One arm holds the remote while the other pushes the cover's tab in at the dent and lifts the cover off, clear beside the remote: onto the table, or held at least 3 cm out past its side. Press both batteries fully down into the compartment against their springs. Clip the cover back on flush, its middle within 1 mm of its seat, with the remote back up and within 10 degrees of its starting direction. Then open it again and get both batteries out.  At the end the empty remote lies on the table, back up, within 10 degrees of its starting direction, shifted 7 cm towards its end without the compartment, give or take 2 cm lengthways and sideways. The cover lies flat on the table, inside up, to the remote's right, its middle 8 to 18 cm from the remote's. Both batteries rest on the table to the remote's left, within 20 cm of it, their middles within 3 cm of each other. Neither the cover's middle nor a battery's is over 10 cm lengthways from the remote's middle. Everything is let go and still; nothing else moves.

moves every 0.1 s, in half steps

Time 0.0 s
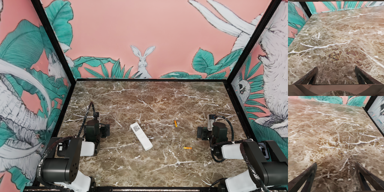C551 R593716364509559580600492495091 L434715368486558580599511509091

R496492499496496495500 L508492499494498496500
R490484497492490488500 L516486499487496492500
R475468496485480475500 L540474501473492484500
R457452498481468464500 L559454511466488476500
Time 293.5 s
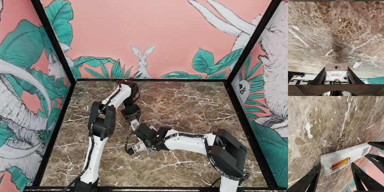C551 R501711339478589539456455578073 L487712369517593467588501548048

R502512495 L501500496
R503504497 L501500496
L501500496
L501500496
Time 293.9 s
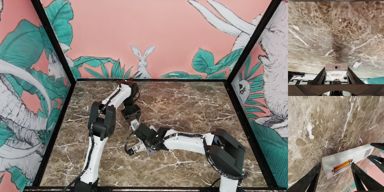C551 R501712339479590538456457578073 L487712369517593467588501548048

L501500496
L501500496
L501500496
hold
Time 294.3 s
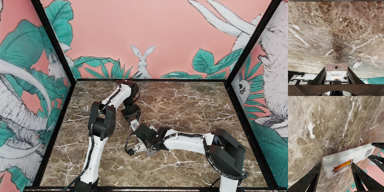C551 R501712339479590538455457579073 L486712368517593467588501548048

hold
R501502502
R504504505
R502506506
R501508504
R500510500
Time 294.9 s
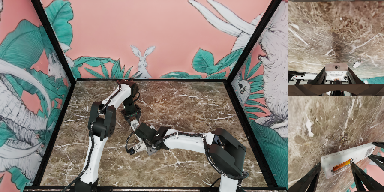C551 R502712340480590538455457579073 L487712368517593466587501548048

R499512498
R499516498
R499522496
R501522496
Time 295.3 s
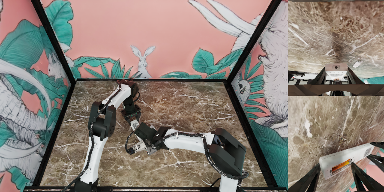C551 R501712340479590538456456578073 L487712368517592466587501548048

R502522495
R507520496
R507520496
R507520496
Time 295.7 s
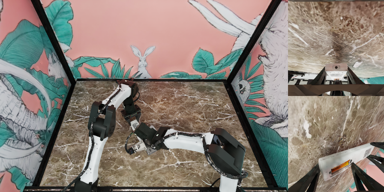C551 R501712340479590538456456578073 L487712368517592466587502548048

R506520494
R506518494
R505512496
R505510496
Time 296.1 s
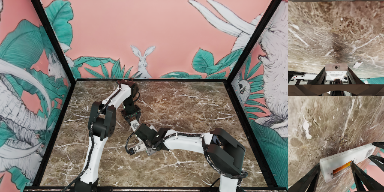C551 R501714340478590539456456578073 L486712368517593466588502548048

R507508496
R507508496
R507508496
R507508496
R507508496
R507508496
R507508496
R507506496
R507506496
R507506496
R505508496497500497486
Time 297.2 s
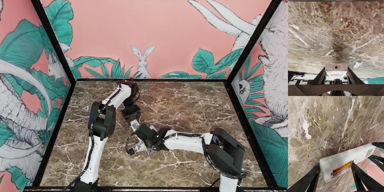C551 R501714340478589539456455578071 L486712368517593466588502548048

R505508496497500497486
R507508496497500497491
R506510494494500496492
R504508492495500498495
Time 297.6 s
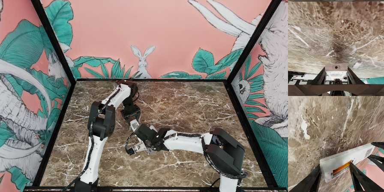C551 R501713341478589540456454577065 L486712369517593467587501549048

R502506493495500498495
R502504495500500500495
R502500495503500503505
R502498495510502505500
R505494496516502509500
R506490494518502511500 L501496497
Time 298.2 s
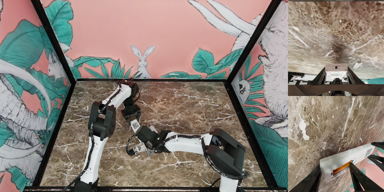C551 R501715340476587543457451576064 L487713369516593467588502548048

R503484497521500512500 L501496496
R500478500520500510500 L497496499
R496474501518500511500 L494496502
R497470503515500507500 L493498504
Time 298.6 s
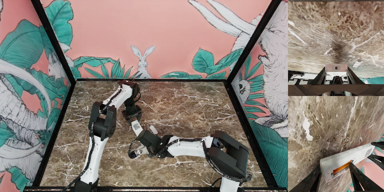C551 R502716339473584547459446573064 L488712367517592465588502548048

R496468506513500506500 L494498506
R496468506512500504500 L494500508
R498470507510500505500 L494500508
R499470504510500503500 L496502508
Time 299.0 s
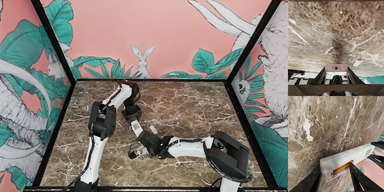C551 R502716339473583548459445572064 L488711367518592464587502549048

R499474504510500503500 L496504508
R496476506508500504500 L495506510
R494478508508500504500 L494508513505500502490
R494478508508502504500 L492508513506500504490
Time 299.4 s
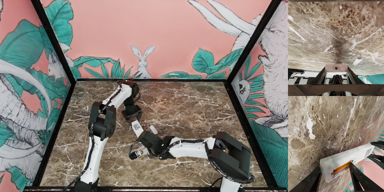C551 R503715338473583549459444572064 L488711366519591463587501549048

R493480509508502504500 L492510513506500504490
R493482509506500504500 L491510511506500504490
R493484509506500504500 L491510511506500506490
R492486507504500505500 L493510511506500504490
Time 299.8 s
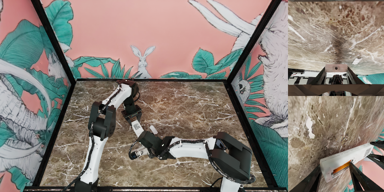C551 R503715338473583549458444571064 L488711366520591463587501549048

R492486507504500505500 L493510511506500504490
R492486507504500505500 L493510511506500504490
R492486507504502505500 L493510511506500504490
R492486507504502505500 L493510511506500504490
R492488507504502505500 L493510511506500504490
R492486507504500505500 L493510509506500504490
R492488507504500505500 L494508508504500505490
R494488506504502505500 L494508508504500505490
R494488506504502505500 L494510508504502505490
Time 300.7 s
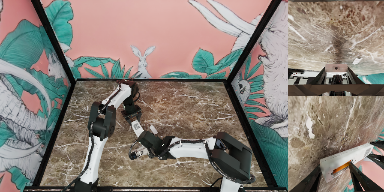C551 R503714339473582550458443571064 L488710366520591464587501549048

R494488506504502505500 L494510508504502505490
R494488506504502505500 L496508508504502505490
R494488506 L496508508
R494490506 L494508508
R494490506 L494508508
R494490506 L496508508
R494490506 L496508508
R494490506 L496508508
R494490506 L496508508
R494492506 L496508508
R493492504 L496508508504502505490
R495492504 L496508508504502505490
R495494504 L498508507504502505490
R495494504 L498508507504502505490
R495494504 L498508507504502505490
R495494504 L498508507504502505490
R495496504 L498508507504502505490
R495494504 L498508507
R497492503504500505500 L498508507
R496490501508500506500 L498508507
R498488501511500509500 L500508506
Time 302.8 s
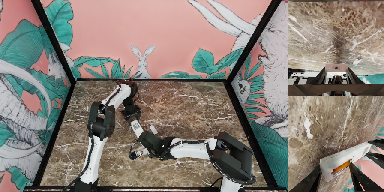C551 R502713339472581552459441570065 L487711366520591464587501550048

R498486501514500510500 L500508506
R499488503516500509500 L500508506
R499488503515500507500 L501508508505504502490
R499490504510500505500 L501510510505504502490
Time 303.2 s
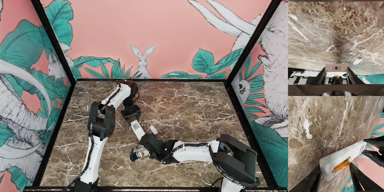C551 R503712338469577556462436566065 L487710366520591463587502550048

R498494505508500504500 L501510508505504502490
R498508501 L515502488495504498490
R507550485489494487514 L532492457481502488490
R517580475481490477500 L531490455478500484490
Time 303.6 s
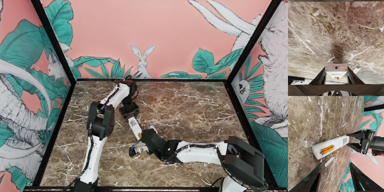C551 R500701343463565566473424559069 L483713374512596475587502549048

R518582473481490475494 L527490457478500486490
R516574473481490477487 L525490457478500486490
R516554478485492482492 L524490464481498488490
R512532485490494489500 L519490475485498488490
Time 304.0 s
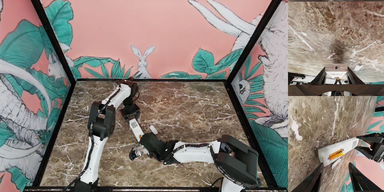C551 R501709340466572560465431564060 L484713370513594469587504548048

R507516491496496493500 L516492484490496489490
R505510496 L512492492495498491490
R504506501 L510492492496498493490
R504504501 L508492493496498493490
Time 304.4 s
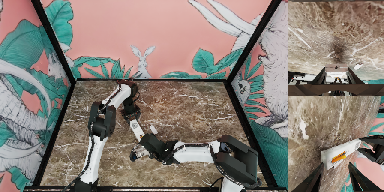C551 R502711339467574558463433564060 L485713369515593468587503549048

L507492496496498495490
L507492496
R499498504 L504494494
R498496505 L502494495
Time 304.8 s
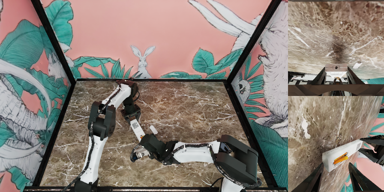C551 R502711339468575558462434564060 L486712369517593467587502549048

R498496505 L501496496
R498496505 L502496495
R497496503 L502496495
R497496503 L502496495
R497496503 L501496496
R498496505 L501498496
R497496503 L501498496
R497496503 L501498496
R497496503 L501498496
R497496503 L500500494
R496494501 L496502499
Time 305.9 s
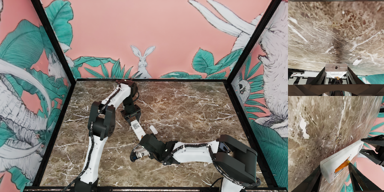C551 R502712339468574559462433564060 L487711367520591463587501550048

R498494501 L494508513508502506490
R498494501 L494508513508502506490
R498494501501500502523 L493508511508502504490
R498494501501500502523 L493508511508502504490
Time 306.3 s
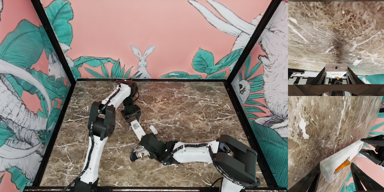C551 R502711339468574559462433564076 L487711367520591463587501550048

R500496500501500502512 L493508511508502504490
R500496500 L494506513508502504490
L494506515508502504490
L496504514508502504490
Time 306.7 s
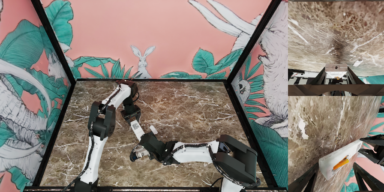C551 R502711339467574559463433564082 L486712367518592464587502549048

R504490492 L497502510505500502490
R506484487 L498500507
R512474479 L499498504
R517466471
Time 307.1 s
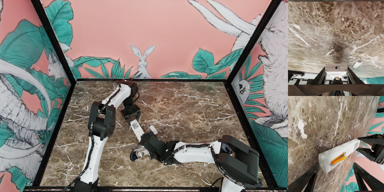C551 R502708339466573560464431563082 L486712368517592466587502549048

R521472468 L501508502
R524486471 L501518502
R524504477496500493500 L500526500
R523514481495500491500 L499532498
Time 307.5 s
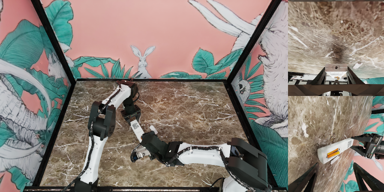C551 R502704337465572560465430563082 L486714368517593466587501549048

R519516483495500491500 L499528498
R516512484496500493500 L500524500
R514512485496500495500 L499526498
R513510487 L499528496
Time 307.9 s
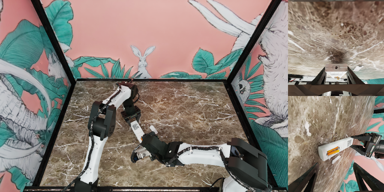C551 R503704336466573560464431563082 L486716369518593467587501549048

R511508488 L499528496
R508504493 L499528496
R503500497 L499526496
L499524496
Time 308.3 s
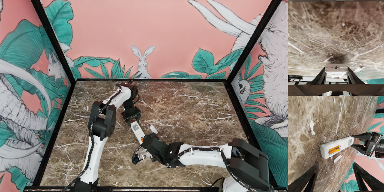C551 R504705335467574559463433564082 L486717368518593467587501549048

L497522499
L497522499
L497522499
L497522499
L498520501
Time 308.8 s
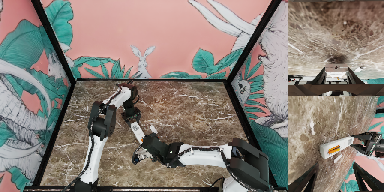C551 R505705335467574559463433564082 L487718368519592466587501549048

L497518503
L498516505
L498514505
L498512505
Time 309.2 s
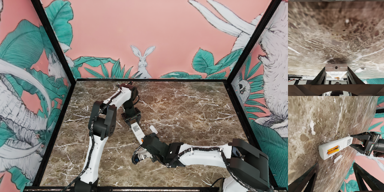C551 R505705335467574559463433564082 L487719367519591464587501550048

L496510508
L496508508
L496506508
L498504505
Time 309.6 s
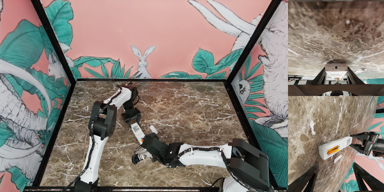C551 R505705335467574559463433564082 L487719367519591464587501550048

L498504505
L497502503
L495502504
L495500504
L497500503
L497500503
L497500503
L497500503
L497500503
L497500503
L497500503
hold
R499502503495506504500
R497502503490512508500
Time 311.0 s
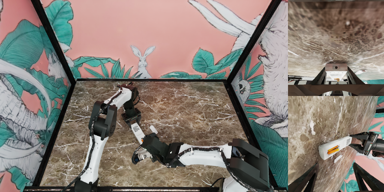C551 R505705335467574559464433565082 L487720367518592465587502550048

R494504508476530517495
R491506510466542524495
R482506515456558532490
R484514514448568535490
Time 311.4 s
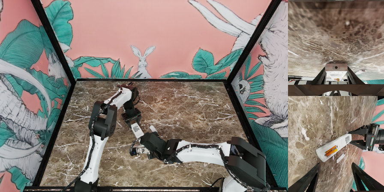C551 R503704337470577556487439578072 L487720367518592465587502550048

R486520509444574534490
R489524506442578533490
R491524503441582531490
R491524503442584528490
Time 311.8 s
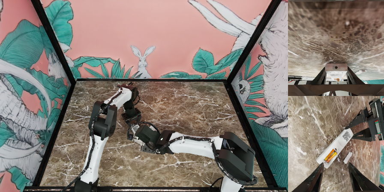C551 R501705341475585547527460587057 L487720367518592465587502549048

R492524503443586526490
R494524500445588523490
R497526499446588521490
R497526499449588518490
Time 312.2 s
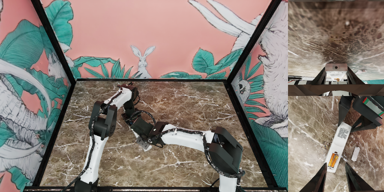C551 R499706344481591537566484573042 L487720367518592465587502549048

R501530497455574511490
R502530495462562507490
R507530491472540503490
R507528491479526501490
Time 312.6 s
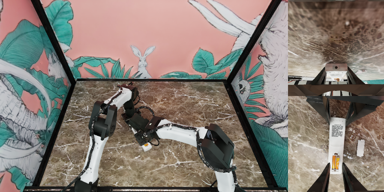C551 R499709345485594529585497553027 L487720367518592465587502549048

R506520492485514499493
R502518493489506498500
R502516493490504497500
R501514496491502499500
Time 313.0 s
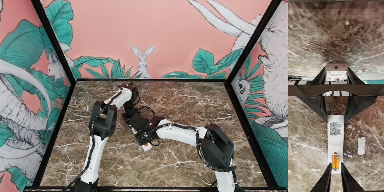C551 R499709344486595528587498550023 L487720367518592465587502549048

R501514496493502498500
R501514496492500496500
R501514496493500498500
R499508496
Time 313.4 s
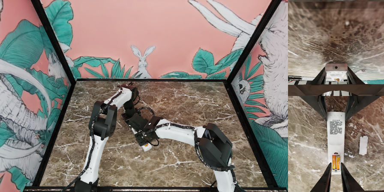C551 R500711344487596525587499549023 L487720367518592465587502549048

hold
hold
hold
hold
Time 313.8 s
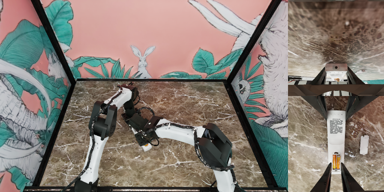C551 R500711344487596524587500549023 L487720367518592465587502549048

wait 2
R502506506
R506510511503498501500
R506512511
R502516512
R499520509
